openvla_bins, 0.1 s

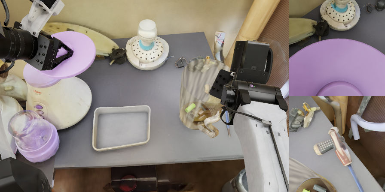R 230 -23 631, 25 -12 96, 89 42 -18, 15. L -192 -109 555, 42 -11 90, 82 47 -33, 47. Camera 701, 1 -55 -84

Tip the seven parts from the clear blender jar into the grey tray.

128 128 128 128 128 128 0 128 128 128 127 128 128 6
